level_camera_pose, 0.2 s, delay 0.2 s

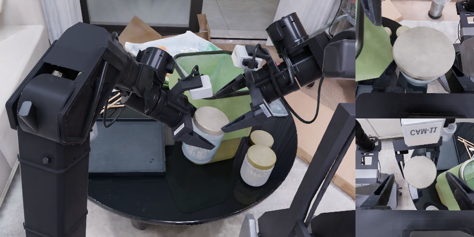R 118 369 431, -77 64 0, 0 0 100, 100. L 89 435 430, 82 57 6, 7 0 -100, 75. Camera 719, 4 68 73, 100 -6 0
R530592358423564500500500600100 L522609357582557506507500400075

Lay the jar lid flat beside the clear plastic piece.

R525599358423564500500500600097 L522609357582557506507500400052
